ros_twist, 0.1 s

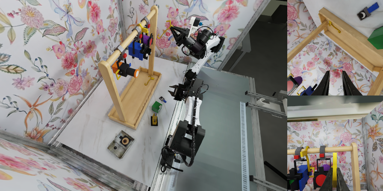R 209 -194 523, 89 -4 46, -1 -100 -6, 8. L 120 -17 223, 75 -43 -51, -1 76 -65, 26. Camera 92 508 883, 22 -52 -83, -92 -38 -1

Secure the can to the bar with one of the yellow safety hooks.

right_twist: {linear: {x: 0.038, y: 0.009, z: -0.008}, angular: {x: 0.02, y: 0.04, z: 0.06}}
right_gripper: {position: 0.000}
left_twist: {linear: {x: 0.000, y: 0.000, z: 0.000}, angular: {x: 0.00, y: 0.00, z: 0.00}}
left_gripper: {position: 0.026}
